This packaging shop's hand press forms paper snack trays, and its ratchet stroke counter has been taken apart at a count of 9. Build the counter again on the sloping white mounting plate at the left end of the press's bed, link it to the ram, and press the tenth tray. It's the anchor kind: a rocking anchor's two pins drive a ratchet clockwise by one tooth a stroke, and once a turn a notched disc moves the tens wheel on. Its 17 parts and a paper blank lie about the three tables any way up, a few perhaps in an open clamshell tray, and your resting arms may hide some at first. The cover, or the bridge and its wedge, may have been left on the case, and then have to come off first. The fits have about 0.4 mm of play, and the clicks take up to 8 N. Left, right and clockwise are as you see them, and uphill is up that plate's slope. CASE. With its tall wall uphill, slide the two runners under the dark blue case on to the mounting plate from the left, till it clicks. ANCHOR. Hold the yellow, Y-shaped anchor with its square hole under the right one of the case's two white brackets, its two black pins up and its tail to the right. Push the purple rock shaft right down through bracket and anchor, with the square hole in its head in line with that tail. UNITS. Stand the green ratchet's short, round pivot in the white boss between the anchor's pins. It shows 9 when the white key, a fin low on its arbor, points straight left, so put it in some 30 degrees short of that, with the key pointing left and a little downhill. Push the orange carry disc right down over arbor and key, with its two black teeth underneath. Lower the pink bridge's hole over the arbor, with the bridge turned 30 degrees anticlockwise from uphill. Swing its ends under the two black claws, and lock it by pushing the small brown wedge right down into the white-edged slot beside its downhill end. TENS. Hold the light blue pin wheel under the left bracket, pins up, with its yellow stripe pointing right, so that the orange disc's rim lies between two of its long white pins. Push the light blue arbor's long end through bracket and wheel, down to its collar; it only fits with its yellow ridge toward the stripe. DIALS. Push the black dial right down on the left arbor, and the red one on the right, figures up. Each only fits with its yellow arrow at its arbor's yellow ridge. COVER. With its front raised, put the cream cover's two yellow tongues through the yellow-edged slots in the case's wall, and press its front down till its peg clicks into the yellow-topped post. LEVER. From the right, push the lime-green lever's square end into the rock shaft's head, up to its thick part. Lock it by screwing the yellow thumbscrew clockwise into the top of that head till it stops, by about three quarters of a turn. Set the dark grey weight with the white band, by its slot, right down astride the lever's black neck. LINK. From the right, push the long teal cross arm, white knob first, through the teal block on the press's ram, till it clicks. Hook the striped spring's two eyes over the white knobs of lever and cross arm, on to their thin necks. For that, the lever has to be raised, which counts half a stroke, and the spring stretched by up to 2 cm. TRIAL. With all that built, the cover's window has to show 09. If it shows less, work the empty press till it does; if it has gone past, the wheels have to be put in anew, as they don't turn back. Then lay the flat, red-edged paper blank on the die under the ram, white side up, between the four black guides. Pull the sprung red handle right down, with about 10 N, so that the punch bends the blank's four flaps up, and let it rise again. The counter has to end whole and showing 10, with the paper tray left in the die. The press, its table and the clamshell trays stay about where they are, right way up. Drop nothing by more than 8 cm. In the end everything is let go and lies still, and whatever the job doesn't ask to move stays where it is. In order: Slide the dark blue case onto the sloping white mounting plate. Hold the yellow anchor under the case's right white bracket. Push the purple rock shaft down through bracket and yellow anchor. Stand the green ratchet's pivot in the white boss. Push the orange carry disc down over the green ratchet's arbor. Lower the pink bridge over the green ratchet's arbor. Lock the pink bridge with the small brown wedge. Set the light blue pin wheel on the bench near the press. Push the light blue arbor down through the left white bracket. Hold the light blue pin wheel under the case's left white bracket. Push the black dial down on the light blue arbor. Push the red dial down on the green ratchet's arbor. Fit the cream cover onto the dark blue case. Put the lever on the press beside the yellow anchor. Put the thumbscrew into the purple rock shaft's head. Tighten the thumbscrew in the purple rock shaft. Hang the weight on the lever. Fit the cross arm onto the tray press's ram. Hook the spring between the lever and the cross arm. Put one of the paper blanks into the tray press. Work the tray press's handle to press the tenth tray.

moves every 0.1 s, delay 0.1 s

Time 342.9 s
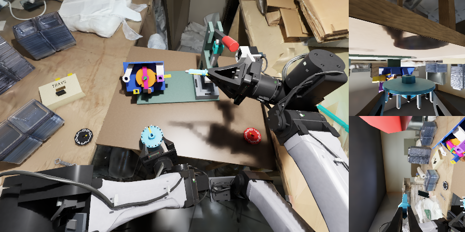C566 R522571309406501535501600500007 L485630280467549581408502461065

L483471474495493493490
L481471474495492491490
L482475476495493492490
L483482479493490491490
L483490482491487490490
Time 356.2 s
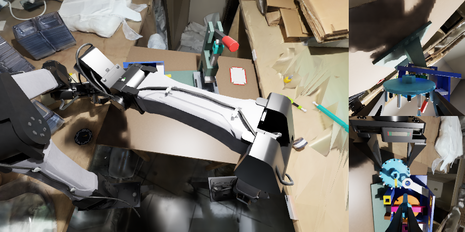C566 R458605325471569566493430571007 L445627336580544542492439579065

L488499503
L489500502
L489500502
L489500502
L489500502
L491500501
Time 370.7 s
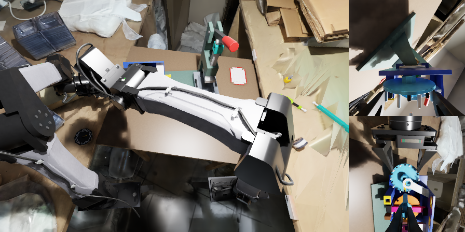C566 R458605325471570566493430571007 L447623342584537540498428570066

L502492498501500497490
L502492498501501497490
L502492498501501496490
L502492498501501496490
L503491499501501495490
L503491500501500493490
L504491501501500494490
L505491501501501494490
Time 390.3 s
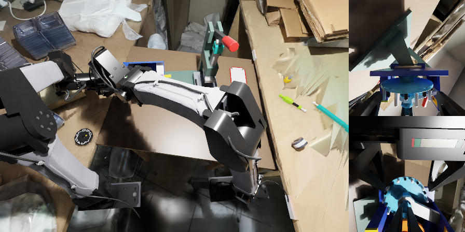C566 R454618338470568567495429570007 L449622344584537540497429570077

R499496501 L494497493499502498500
R498498502 L488497495
R498499503 L484499498
R498500504 L483503499
R500502504500500501493 L484508500498501497500
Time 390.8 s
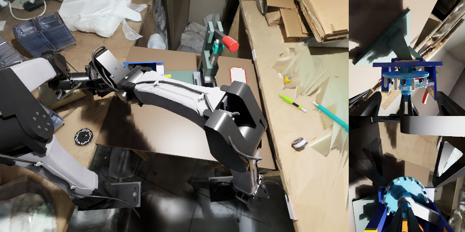C566 R454618338469568567493429570007 L446618342584537540499428569077

R501504504499501500493 L485514500496501497500
R502504504 L487517499495501496500
R502504503 L489516500495501497500
R502504503 L492516500495501497500
R502504503 L493515500496501497500
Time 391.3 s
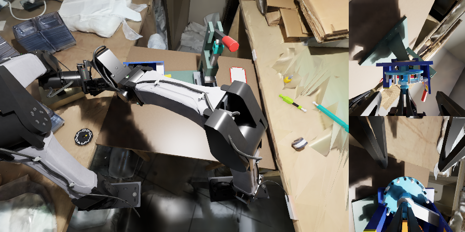C566 R454618339469568566494429570007 L440617342583537541499427568077

R501503503 L493516501496501497500
R502503503 L493517501495501497500
R501504503 L493517502495500497500
R501503502 L493517501495500497500
R500503502 L494516503496500497500
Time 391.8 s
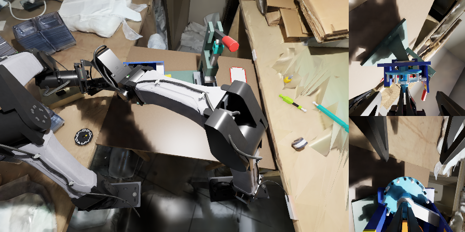C566 R454618339468568566494429570007 L437617343583537541500427568077

R500503501 L494516504497499497500
R500503501 L496517503496500497500
R500503501 L497517503496500497500
R500503501 L497517503496500497500
R500503501 L498517502496500497500
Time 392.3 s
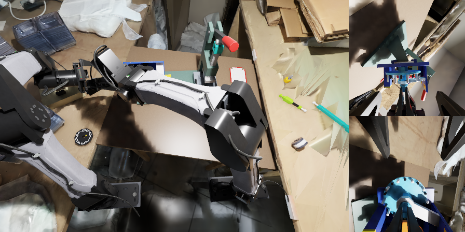C566 R454618339468568566494429570007 L436617343583537541500426568077

R500503501 L498517502496500497500
R500502501 L498517502496500497500
L498515502496500497500
L499508501498500497500
L500501500
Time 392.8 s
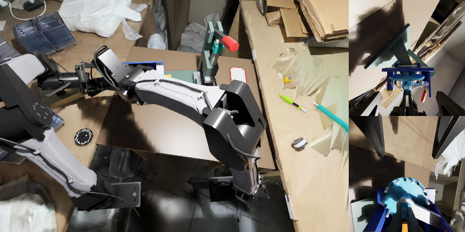C566 R454618339469568566494429570007 L436621344584537540498429570077

L500498500
L501497500
L501497500
hold
hold
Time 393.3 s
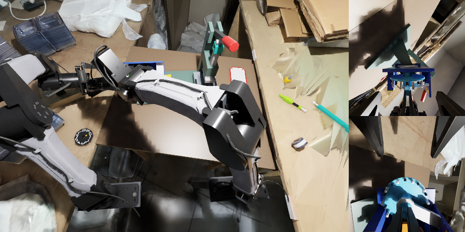C566 R454618339469568566494429570007 L436621344584536540498429570077

R504503502501503498493
R507506504501505497493
R509512503501502495493
R510518501500499493493
R513522500498497491493
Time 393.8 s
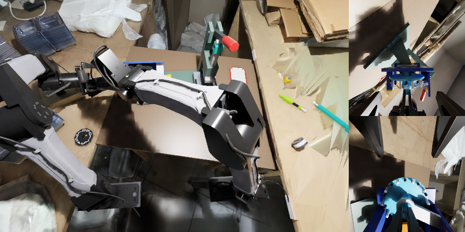C566 R454619340469568566495429571007 L436621344585536540497429570077

R516526499495495489493
R517525502495498490493
R519524506494503491493
R515521510496506495493
R511518513499509498493
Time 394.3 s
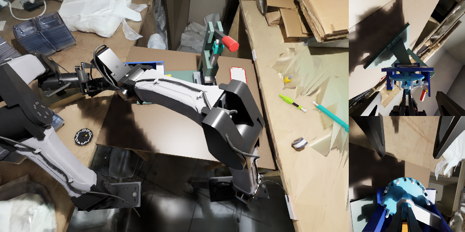C566 R454619340470569565492430571007 L436621344585536540497429570077

R511518513499509498493
R506514510501505500493
R501510506502502502493
R500506504502500502493
R500504502502499501493
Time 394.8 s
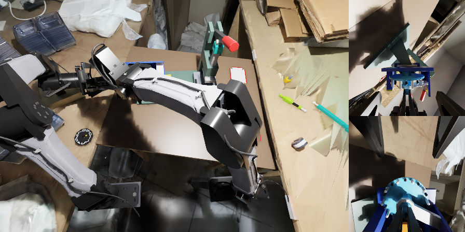C566 R454619340471570565494430572007 L436621344585536540497429570077

R500504502
R500504503
R500504503
R500504503
R500504503
R501504503
R501504503
R500504503
R501501500501500501493
R501498498500500500493
R501498498
R501498499
R501498499
R501498499
R501498499
R501498499
R501498499500500500514
R501498499500500500512
R501498499500500500510
R501498499
R501498499
R501498499
R503498497500501499500 L498505498500501505513
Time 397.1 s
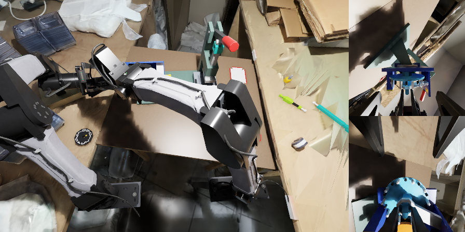C566 R454619340471570565494431572019 L436621344585536540497429570077

R506498496499501499500 L496509495501502510513
R509493491499502499500 L493513489501504517507
R511489487499502498500 L490514484503506523500
R516479478 L486510479505508528500
R523469471500502499500 L484505475506509531500
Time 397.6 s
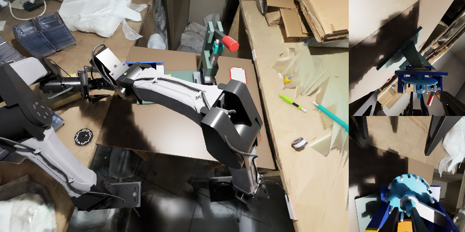C566 R456619339473572564494432573019 L435627339582545535506432573089

R526464464500502499500 L483502476506509531500
R526464462 L483502478505509529500
R526471464499501499500 L483504482505508526500
R530479465498501498500 L482505482504508524500
R532483465498502497500 L481504482504508524500
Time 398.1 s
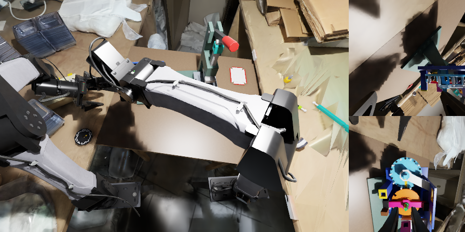C566 R464606328474571565496432573019 L432629329571565528531436570089

R533483463498501497500 L480502483504508524500
R524487472 L483499489504507520500
R528488475497501499500 L482499487504507520500
R534490476496502499500 L480500483503508522500
R534494477495501499500 L481500482503507521500
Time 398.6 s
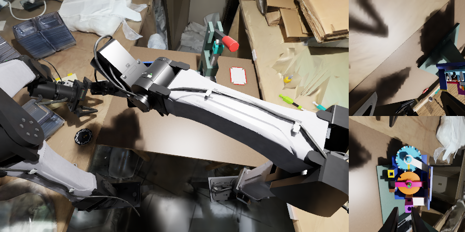C566 R473598319475573564497434575019 L429631322560577522547444568089

R539491484494503500500 L479498482503508522500
R542492490493505502500 L477498482502509523500
R540497494492505501500 L478499484502508521500
R542500497491506501500 L479499484502508521500
R541501497491506502500 L479498482501507520500
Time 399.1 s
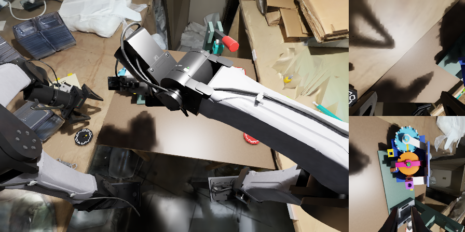C566 R488592317478575562504437577019 L426632314547587516562454563089

R539501498491506502500 L479498484501507520500
R541500496491507502500 L478497485501507520500
R541499494491507503500 L478497485501507520500
R537499493491506503500 L479497487501506518500
R539497490491507504500 L478496487501506518500
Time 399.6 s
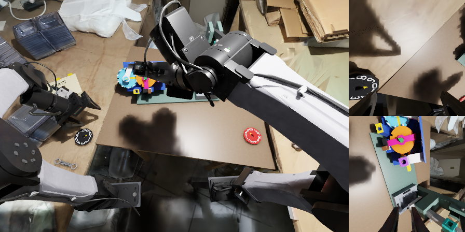C566 R504590320484579559516443581019 L423633306536593510573466559089

R540497488491507505500 L477495487501507518500
R534498488492506505500 L479496489501506517500
R534496485492507505500 L479495489501506517500
R535497482492508506500 L480495488500506517500
R529499483492506505500 L481495491501505516500
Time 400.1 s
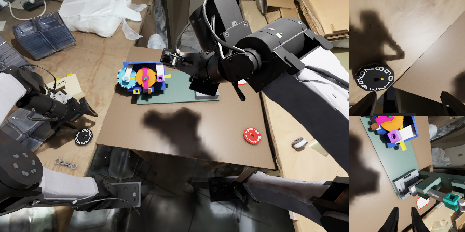C566 R520588320488583555530450581019 L420633300526597505580476555089

R531497481493507506500 L480495491501505516500
R531497478492508507500 L480494490501505516500
R525498481493506506500 L481494494501504514500
R526497477493507507500 L480494494501504514500
R527496474493508508500 L480494493501504514500
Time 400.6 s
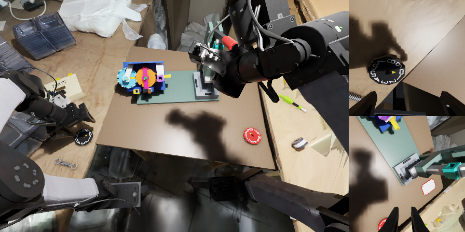C566 R534586316491585551544457579019 L418633295518598502584484551089

R531495470493511510500 L481494491500504515500
R531493466494511511500 L482494491500504515500
R525494465494511511500 L482493493501503514500
R521496465494510511500 L483494494501503513500
R517499471495510512500 L484494496501503512500
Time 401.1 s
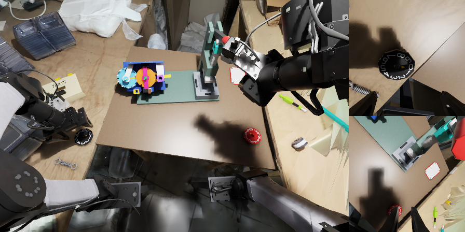C566 R549582308492587549562465571019 L416633290511599498587491548089

R516500477496510512500 L485494498501502511500
R514502489499509512500 L486494499502501510500
R513505499500508512500 L488494500502500509500
R514511506500508511500 L488494501502500508500
R515516510500507511500 L488494503503500508500
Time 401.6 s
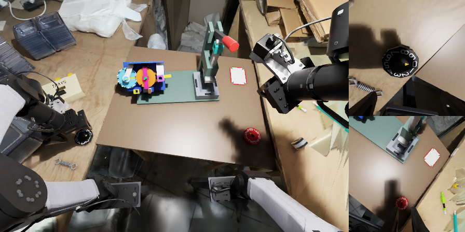C566 R560581303493587549578474557019 L416633289509600497588494547089

R515517512500507510500 L488494503502500508500
R515517515501506510500 L488494503502500508500
R514516515502505509500 L489495503503500507500
R515516514502505509500 L491496504503500506500
R514515512503504509500 L494497504502500504500
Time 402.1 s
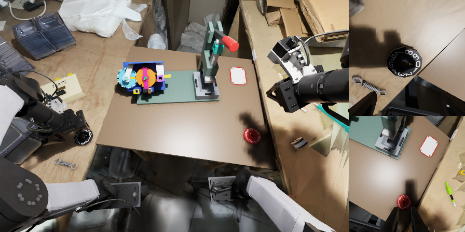C566 R569587305493587548589484543019 L414631288504600498588497547089

R513514511503503508500 L497500503
R511514510503502508500 L499500502
R510513510503502507500
R510512509503501506500
R509512508503501506500
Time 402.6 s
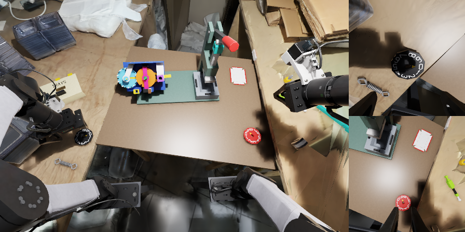C566 R577591306492587549595491531019 L412631289501600499588499547089

R508511507503500506500
R506511506503500505500
R502509507503498504500
R501509506503497504500
R502508506503498504500
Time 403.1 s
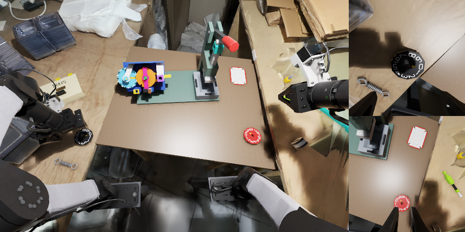C566 R582593306492586550597495524019 L412631289501600499588499547089

R501509506502498504500
R500509506502497503500
R499509505502497503500
R499509503501498503500
R499509502500498503500
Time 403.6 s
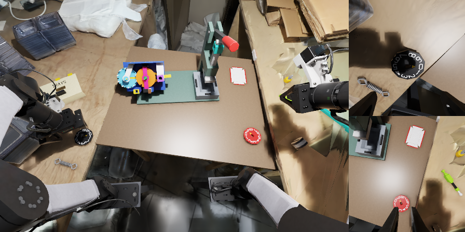C566 R584594306492586550598496521019 L412631289501600499588499547089

R497508503501497503500
R497508503501496503500
R496508503501496503500
R496508503501496503500
R495508504501496503500
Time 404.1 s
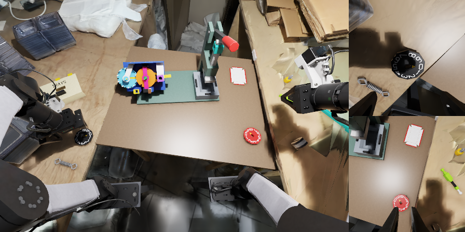C566 R584594306493586550598497520019 L412631289501600499588499547089

R495508504501496503500
R496506504501496502500
R498502504502497501500
R499499503
hold
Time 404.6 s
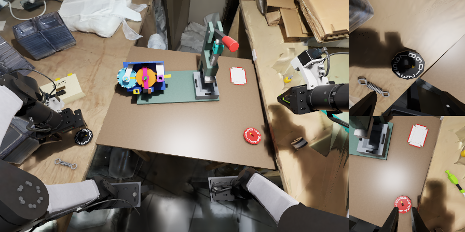C566 R583596307489586550597499523019 L412631289501600499588500547089

hold
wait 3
L497503503501500501500
L495506507503501502500
L494512508504501503500
L494517508505502503500
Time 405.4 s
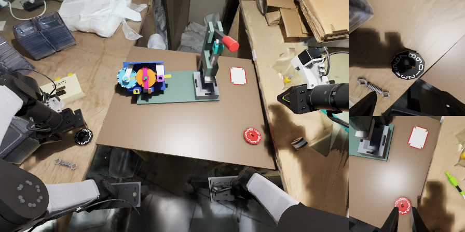C566 R583596307488585551597499524019 L412631290501600500588500547089

L496523505503502502500
L499527501
L500527500
L500525500
L500523500
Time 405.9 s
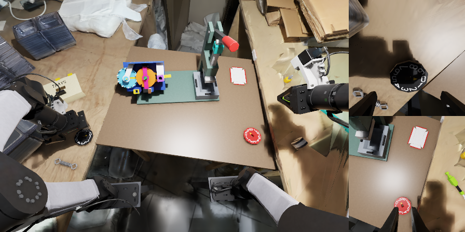C566 R583596307488585551597499524019 L411638291499600502589500547089

L501522499
L501521498
L502520498
L501515498
L502514498
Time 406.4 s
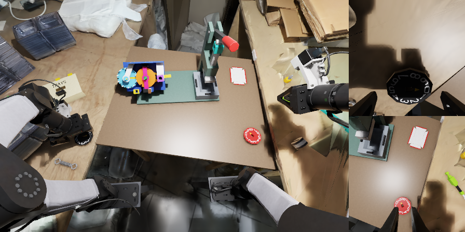C566 R583596307488585551597499524019 L411644291499600503589500546089

L502514497
L503513496
L503513495499501499500
L503512495
L504512493498501498500
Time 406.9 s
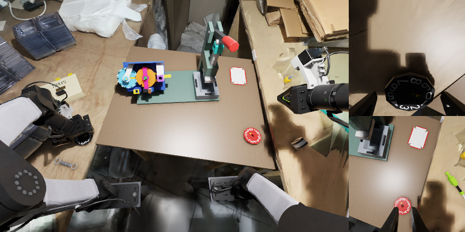C566 R583596307488585551597499524019 L411646291498600503589500546089

L506512491497501498500
L505510492497501498500
L505509492498501499500
L504508493
L504507493
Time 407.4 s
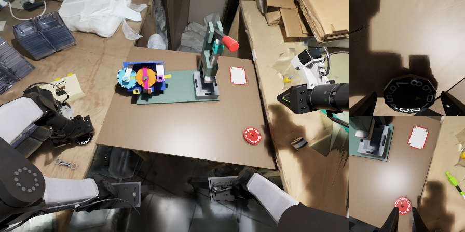C566 R583596307488585551597499524019 L411647291499600502589500546089

L504507494
L504507494
L503505495
L501502498
hold
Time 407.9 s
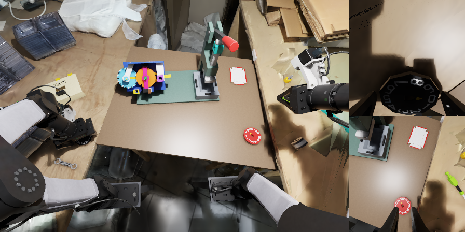C566 R583596307488585551597499524019 L412649289500600500589500546089

hold
hold
hold
hold
L500500500500501500460
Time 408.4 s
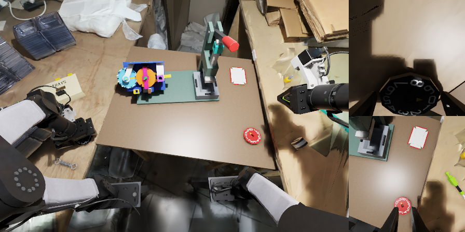C566 R583596307488585551597499524019 L412649289500600501589500546089

L500500500500501500460
L500500500500500500460
L500500500500500500460
L500500500500500500460
L500500500500500500460
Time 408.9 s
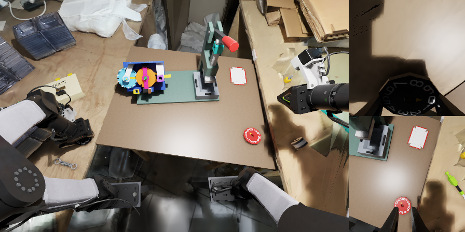C566 R583596307489585551597499524019 L412649289500600501589500545068

L503497495498500499490
L506494491496500497490
L505484491496500497490
L505475491496500497490
L501470498499500500490
L496469507503500502490
L497476505503500502490
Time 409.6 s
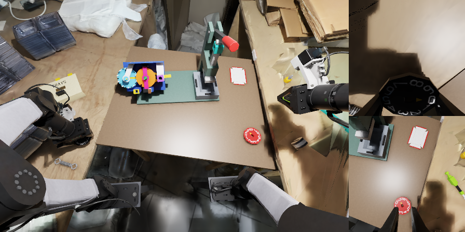C566 R583596307489585551597499524019 L413645288501600499589499545068

L499484502
L501488498
L501489498
L501489499
L501488499
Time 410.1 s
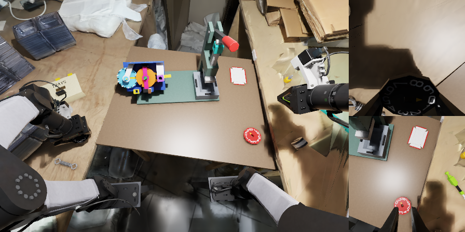C566 R583596307489585551597499524019 L412643289500600501589500545068

L500490500
L500493500
L500497500
hold
hold
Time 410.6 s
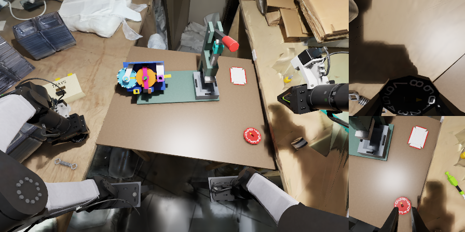C566 R583596307489585551597499524019 L412640289500600501589500545068

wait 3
L498499508503500503490
L496498515505500505490
L499494526509501508490
L501490537513503510490
L505485546516505512490
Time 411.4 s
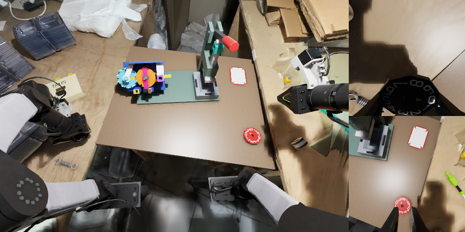C566 R583596307489585551597499524019 L414640291499600502590500543068

L507482550518505512490
L504484543516503510490
L506483542517502509490
L509481543518502509490
L507483537516502508490
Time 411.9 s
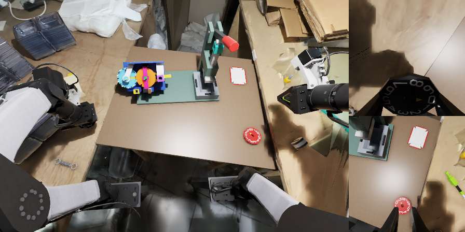C566 R583596307489585551597499524019 L419636303491598516594503533068

L510480538517502507490
L511478540518502507490
L518475543520503506490
L521472544521504506490
L520471542521503505490
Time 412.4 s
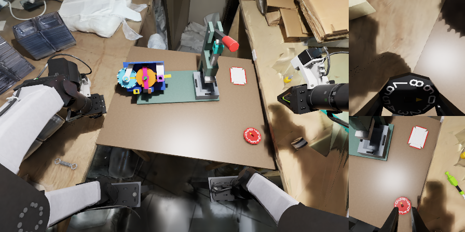C566 R583596307489585551597499524019 L427631313488595528597504525068

L520471541521503504490
L520471538521502503490
L521471537521502502490
L521470535520501501490
L521469534520501500490
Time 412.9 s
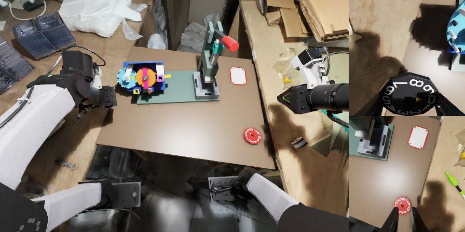C566 R583596307489585551597499524019 L438625321489590542599504516068

L520469532520501500490
L520469531520501500490
L520469529519501499490
L519470528519501499490
L518470527518500498490
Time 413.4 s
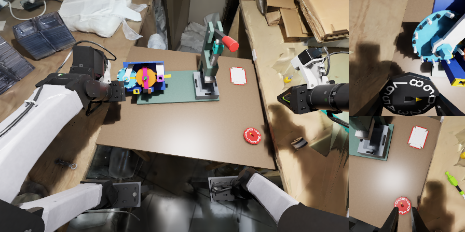C566 R583596307489585551597499524019 L446620326493585551599502510068

L518469526518500498490
L517470526518500498490
L517470525518500497490
L515473525517500497490
L513475525516500497490
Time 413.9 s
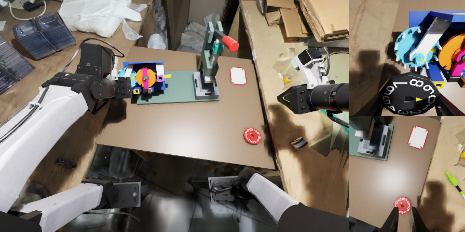C566 R583596307489585551597499524019 L453616328496582558600501506068

L510480526515500497490
L508483527514500498490
L506487527512499498490
L505491526511499498490
L505493524510499498490
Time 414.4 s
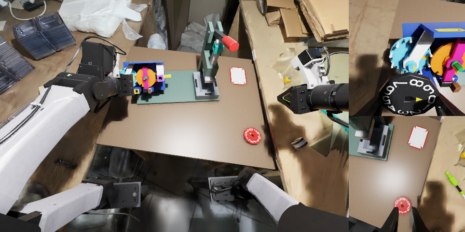C566 R583596307489585551597499524019 L455614331498578562600499504068

L504495523509499498490
L503497522508499499490
L503498520507499499490
L502499518506498499490
L502498518506498499490
